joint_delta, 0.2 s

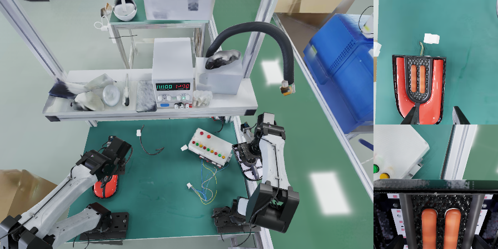R joints -18 75 62 -70 -2 -30, 223 -344 146, 12 0 -99, 22 -98 3, 72. L joints -31 61 49 -65 -23 -30, 201 236 143, 37 23 -90, 6 -97 -23, 39. Camera -111 -50 945, 53 -3 -85, -5 -100 1

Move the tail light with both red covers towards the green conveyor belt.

R444524512538483454461 L483531484486473459501
